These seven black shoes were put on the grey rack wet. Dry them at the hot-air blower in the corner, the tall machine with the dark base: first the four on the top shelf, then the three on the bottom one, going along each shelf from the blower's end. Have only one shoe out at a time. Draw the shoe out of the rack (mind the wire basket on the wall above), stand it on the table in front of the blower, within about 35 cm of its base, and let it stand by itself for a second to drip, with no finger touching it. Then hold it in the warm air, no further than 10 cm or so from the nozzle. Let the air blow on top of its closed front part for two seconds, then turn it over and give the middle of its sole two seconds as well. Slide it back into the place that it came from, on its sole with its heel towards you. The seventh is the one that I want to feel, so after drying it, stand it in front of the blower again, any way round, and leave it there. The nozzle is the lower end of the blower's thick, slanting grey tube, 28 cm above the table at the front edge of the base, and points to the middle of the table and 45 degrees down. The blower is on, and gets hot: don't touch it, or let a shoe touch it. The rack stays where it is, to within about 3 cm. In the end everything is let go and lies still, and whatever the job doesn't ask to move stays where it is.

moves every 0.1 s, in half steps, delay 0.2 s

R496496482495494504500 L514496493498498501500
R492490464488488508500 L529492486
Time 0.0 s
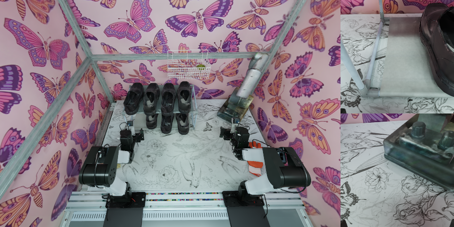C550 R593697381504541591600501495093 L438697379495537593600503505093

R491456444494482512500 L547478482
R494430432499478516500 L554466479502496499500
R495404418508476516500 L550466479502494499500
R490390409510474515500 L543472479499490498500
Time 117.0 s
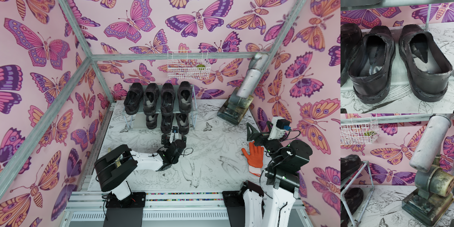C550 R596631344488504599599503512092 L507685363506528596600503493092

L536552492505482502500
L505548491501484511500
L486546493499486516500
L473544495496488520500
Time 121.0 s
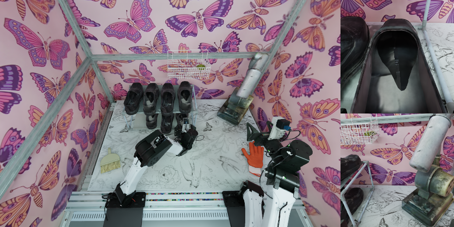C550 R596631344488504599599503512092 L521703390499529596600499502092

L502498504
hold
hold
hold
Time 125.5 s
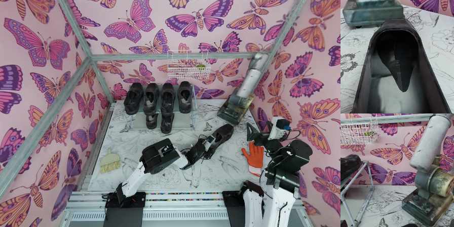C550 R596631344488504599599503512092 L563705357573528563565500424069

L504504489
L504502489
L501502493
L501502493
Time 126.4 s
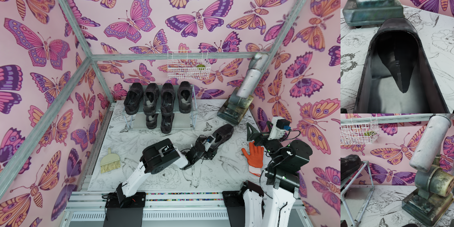C550 R596631344488504599599503512092 L564705357573528563565500424092

L500500496
hold
hold
hold
hold
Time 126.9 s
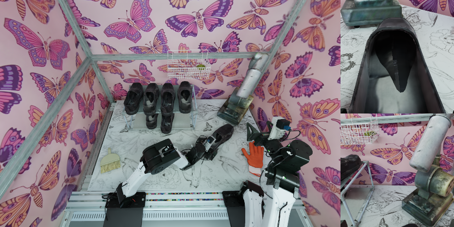C550 R596631344488504599599503512092 L564705356573528562565500424092

hold
hold
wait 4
L502500504500500500460
L503500507500500500460
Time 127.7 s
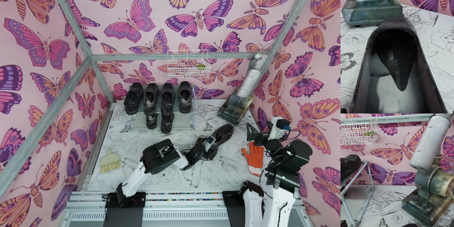C550 R596631344488504599599503512092 L564706356573528563565501424092

L505500506500500500460
L504502505500500500460
L511440510506500488460
L517378516512498479460
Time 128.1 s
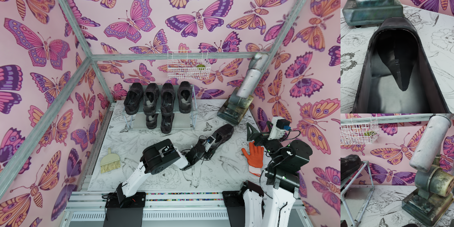C550 R596631344488504599599503512092 L563706356573528563565501424069

L511354515507498488490
L505330511500496496490
L510306517498492501490
L516288525496488502490
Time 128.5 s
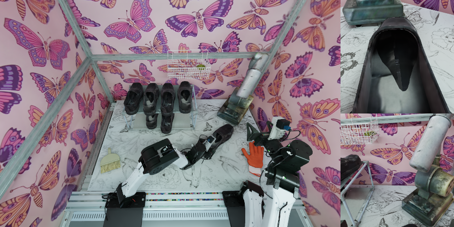C550 R596631344488504599599503512092 L563704356572532562565502424069

L527290534497488499490
L525304535497486499490
L516342530495488504490
L508376525494488510490
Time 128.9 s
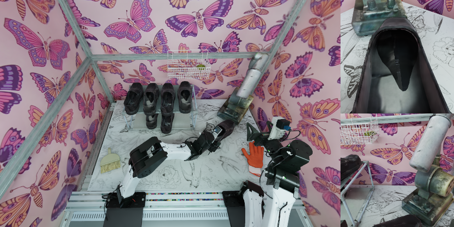C550 R596631344488504599599503512092 L566686359565543562567504426069

L514370529497488499490
L526360536505490487490
L524384533507492483490
L514408524509492482490
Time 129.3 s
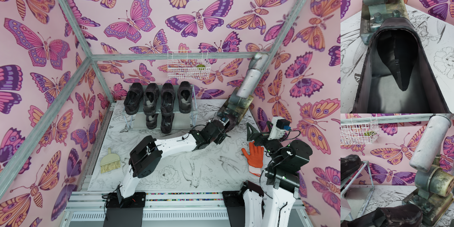C550 R596631344488504599599503512092 L569672362560551562569506428069

L505426515509494482490
L504432514509494482490
L508424516510494480490
L509418518511494477490
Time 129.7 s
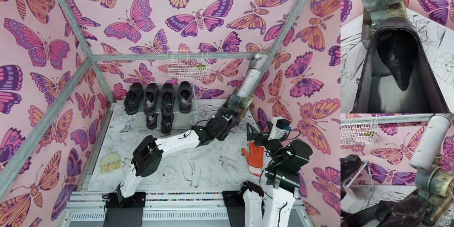C550 R596631344488504599599503512092 L570668363558552562570507429069

L510420517512494479490
L510428513510496480490
L508446507508498485490
L503466505506500490490
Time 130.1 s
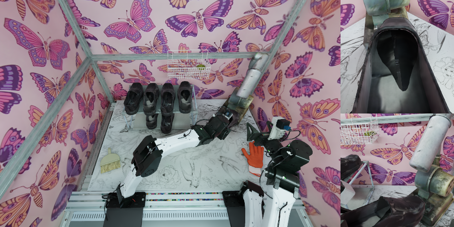C550 R596631344488504599599503512092 L571664365559549564571505430069

L500480500504500494490
L499486498
L498488496
L496492497
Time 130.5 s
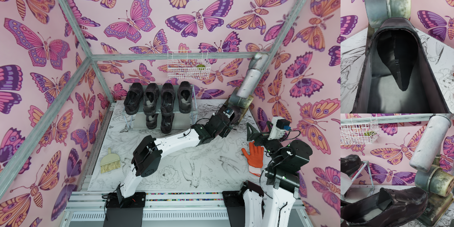C550 R596631344488504599599503512092 L572660366561545566572504431069

L495492498
L495494498
L496494497
L496496495
L496498497
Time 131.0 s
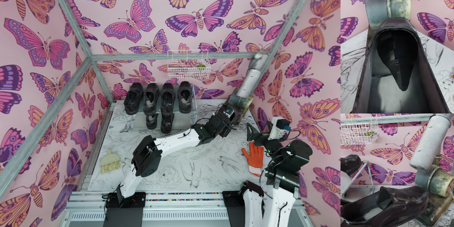C550 R596631344488504599599503512092 L573660366561544566572503431069

L497504499
L500508500
L502510499
L502508499
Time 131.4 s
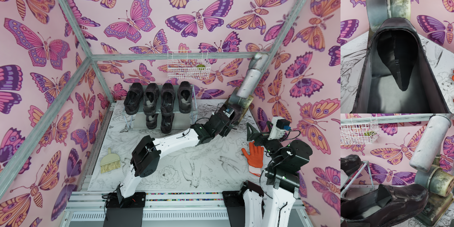C550 R596631344488504599599503512092 L572658365561543566572503431069

L500506500
L500506500
L500506500
L502506499
L502506499
L502506499
L500504500
L500504500
L500504500
L502504499
L500504500
L500504500
L500504500
L500504500
L506492508495482471490
L510480515490464441490
L510494515481448414490
L510502513474440395490
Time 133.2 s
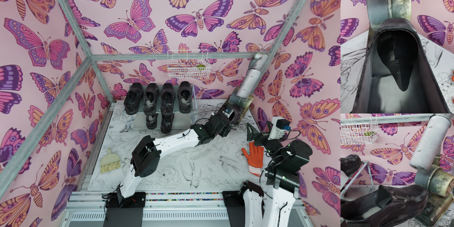C550 R596631344488504599599503512092 L572659366561542568575499433069

L515520508472440380490
L518538509468440371490
L519552513469446369490
L516560515467450370490
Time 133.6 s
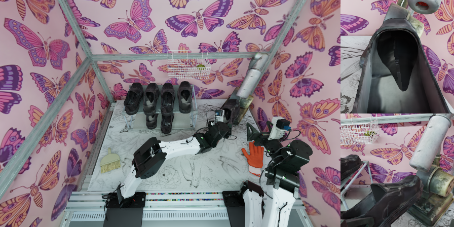C550 R596631344488504599599503512092 L573661366555523580580457457069

L516548515470458368490
L516534515473462364490
L523510516477470363490
L528492511480474361490
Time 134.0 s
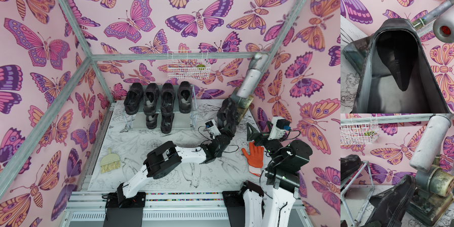C550 R596631344488504599599503512092 L577672367543507590548414484069

L528484507482482360490
L527488505483488362490
L527498501486496372490
L529510500488502382490
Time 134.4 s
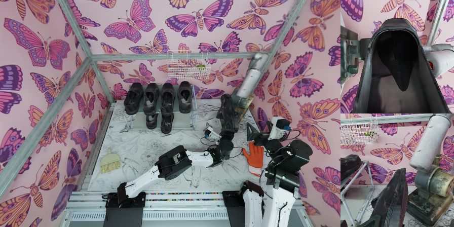C550 R596631344488504599599503512092 L581671370528490596484401494069

L528520498492506413490
L529526495496510440490
L529530495497510470490
L529530495499512489490
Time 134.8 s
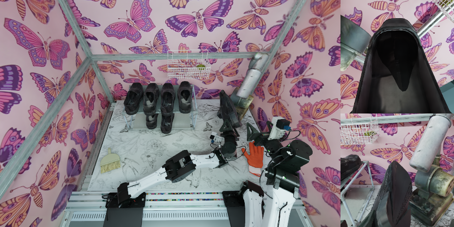C550 R596631344488504599599503512092 L583667371513480597431428495069

L529532495499512503490
L531534494500512509490
L531536494499512512490
L531536494500512513490
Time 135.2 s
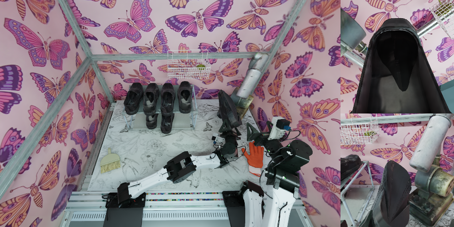C550 R596631344488504599599503512092 L582666371510478597422438494069

L531534494500512513490
L529530495500510513490
L522518496501508511490
L514502496502506504490
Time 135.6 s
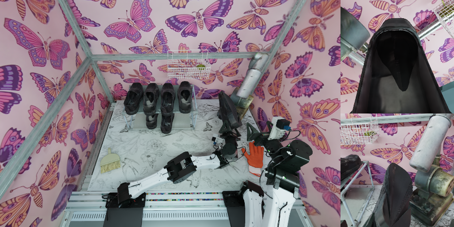C550 R596631344488504599599503512092 L584669371512479597423436496069

L504488498
L496484502
L493486503
L492486502
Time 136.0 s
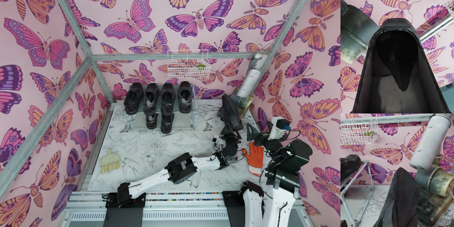C550 R596631344488504599599503512092 L587673370518480596426433500069

L492488502
L493488503
L493488503
L492488502
L494492501
L494494501
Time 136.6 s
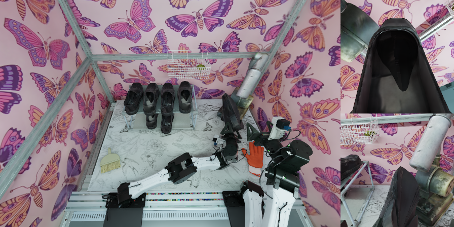C550 R596631344488504599599503512092 L587672370518480596425433500069

L495496503
L496496502
L496498502
L497496499
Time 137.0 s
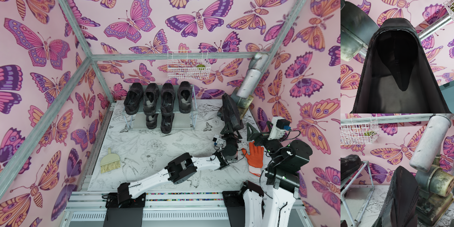C550 R596631344488504599599503512092 L587671370517479596425434499069

hold
hold
hold
hold
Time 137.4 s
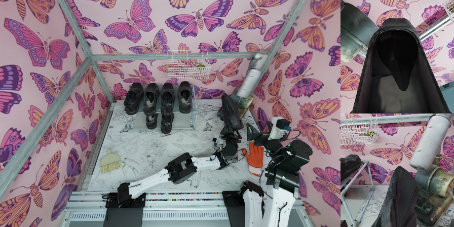C550 R596631344488504599599503512092 L586672370516479596425434499069

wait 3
L490514489495494531490
L483528477491490560490
L461546459486488595490
L448554441484490616490
L427560422483496637490
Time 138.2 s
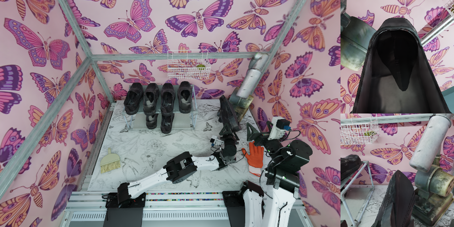C550 R596631344488504599599503512092 L584675368517486597437422500069

L414562412484502647490
L395566408485510655490
L381568408488514661490
L365566411489520664490
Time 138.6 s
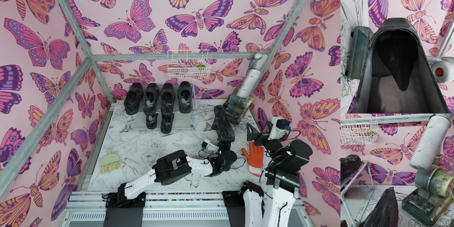C550 R596631344488504599599503512092 L572681356523507597495400508069

L354564412491526668490
L341558416494532669490
L328550422497534670490
L322534443506532672490
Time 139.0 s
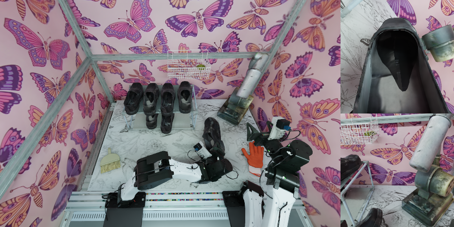C550 R596631344488504599599503512092 L555685340525530592562422509069

L319520464515532672490
L331508523528518662490
L346498571538506650490
L392500622539490605490
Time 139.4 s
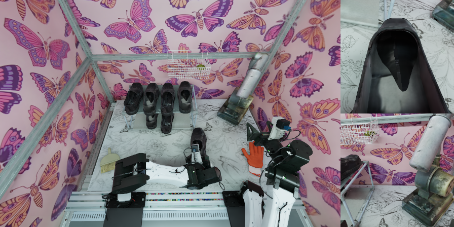C550 R596631344488504599599503512092 L534686330518548586597479491069

L423498656541476567490
L456498658538472533490
L479510647534474515490
L487526626528478509490
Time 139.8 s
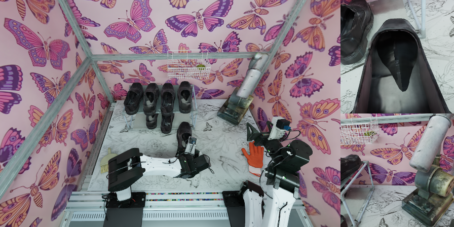C550 R596631344488504599599503512092 L520687346502545589598518489069

L490532615523480502490
L494530605520482495490
L500528598517486490490
L504526593516488488490
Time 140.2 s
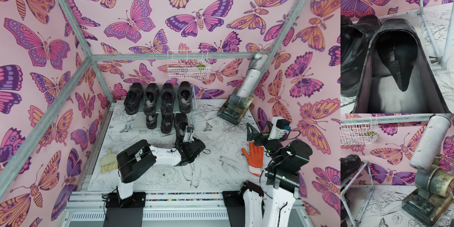C550 R596631344488504599599503512092 L518690366495536593599517498069

L505528590517490485490
L502528592517492485490
L498528594516492483490
L494530576515490489490
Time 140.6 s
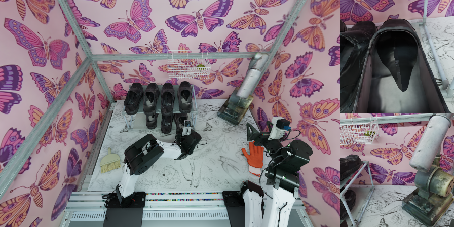C550 R596631344488504599599503512092 L519694379497532595600508501069

L493534561512490492490
L493542532506492499490
L494554516501492506490
L488570503493494514490
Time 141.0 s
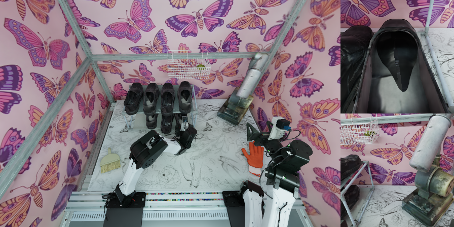C550 R596631344488504599599503512092 L519697389498528596600500502069

L483584497488494521490
L480586496486494522525
L477586493485494525525
L476578478488492521522
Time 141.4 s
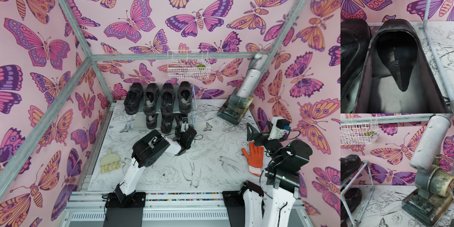C550 R596631344488504599599503512092 L519701390500530595600501500070

L475578461488492521500
L474572437489494519500
L473566415490496516500
L462534401495502509500
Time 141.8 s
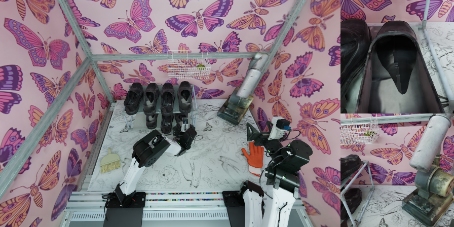C550 R596631344488504599599503512092 L520702388500530595600501500092

L451502401503504501500
L403480411509502500500
L368468423513500498500
L362480444512498506500
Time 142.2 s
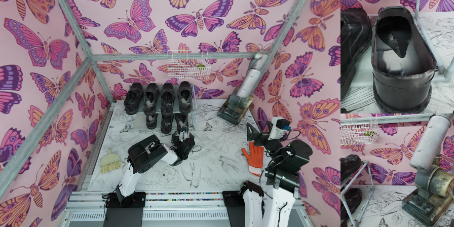C550 R596631344488504599599503512092 L516701373507529595600499493092

L377486465509496509500
L406508483504494514500
L423528481497494517500
L451544486492496520500
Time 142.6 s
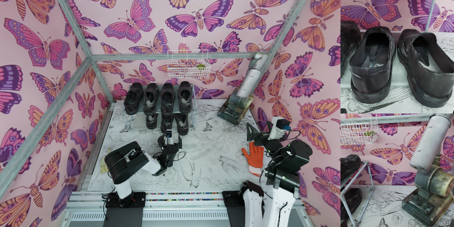C550 R596631344488504599599503512092 L497689364510518598599492492092

L469550490488496521500
L480552496488496521500
L480558496486496522500
L480558496486494522500
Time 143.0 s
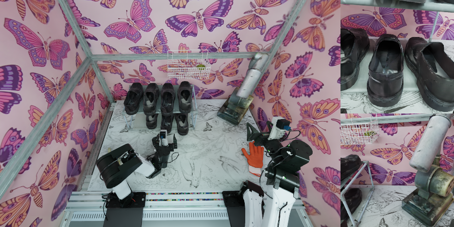C550 R596631344488504599599503512092 L492687362510515598599491491092

L480560494484494523500
L480558496486494522500
L482550495487494519500
L486532498491494513500
